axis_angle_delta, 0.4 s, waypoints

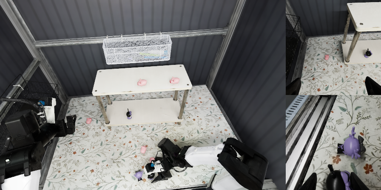R 110 -26 38, -23 73 -65, 96 28 -2, 51. L 269 316 375, 87 -8 -48, -9 -100 1, 94. Camera -120 10 874, 69 -4 -72, -10 -99 -4

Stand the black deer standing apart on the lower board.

right position: 0.7 0.2 -0.2; rotation: -0.20 -0.55 -0.81 2.2; gripper: 3.6
left position: 0.0 0.0 0.0; rotation: -0.32 0.22 -0.92 0.1
